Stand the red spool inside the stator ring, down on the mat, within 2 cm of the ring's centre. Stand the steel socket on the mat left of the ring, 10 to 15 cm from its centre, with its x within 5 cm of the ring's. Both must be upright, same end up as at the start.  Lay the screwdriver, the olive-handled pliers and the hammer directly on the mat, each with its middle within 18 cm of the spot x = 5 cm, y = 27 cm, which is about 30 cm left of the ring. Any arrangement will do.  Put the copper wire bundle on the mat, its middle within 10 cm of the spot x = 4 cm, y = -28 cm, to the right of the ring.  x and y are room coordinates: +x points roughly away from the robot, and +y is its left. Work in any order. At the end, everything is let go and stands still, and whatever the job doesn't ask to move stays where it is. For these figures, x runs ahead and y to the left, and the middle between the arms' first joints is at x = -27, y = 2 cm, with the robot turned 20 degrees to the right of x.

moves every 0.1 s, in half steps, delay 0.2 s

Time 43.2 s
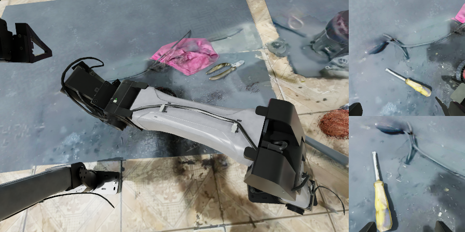C569 R452615315459573554580500560065 L420573318504588547600499493092

R695478571491602498506
R693466567494604502500
R695464565494608502500
R697466560494610502500
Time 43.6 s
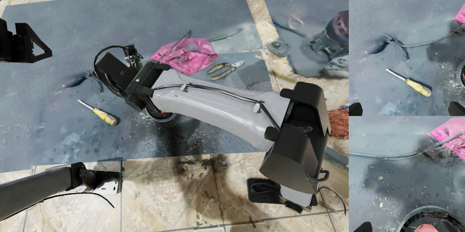C569 R478619328492578562599499515073 L420573318504588547600499493092

R693462559496612501500
R690474556494612500500
R688504548488610495500
R690526535483606493500
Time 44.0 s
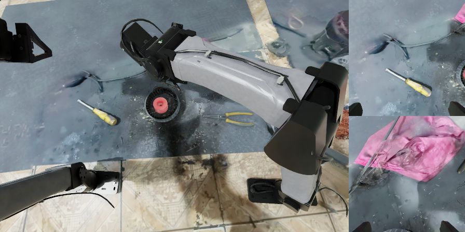C569 R504614340519580557592506460073 L420573318504588547600499493092

R673540521483594491500
R656542512483580491500
R619542500484558490500
R589544492486540489500
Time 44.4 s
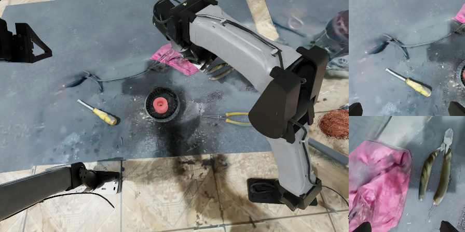C569 R528621351542583537560505420073 L420573318504588547600499493092

R557534483487524491500
R538528480489512493500
R526520476487506491500
R520512477489502493500
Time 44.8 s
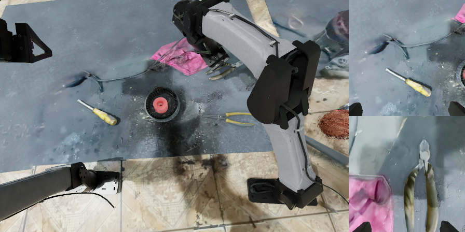C569 R538628353548583527546503411073 L420573318504588547600499493092

R514498483492502494500
R514498483492502494500
R514496483492502494500
R514496483492500494500
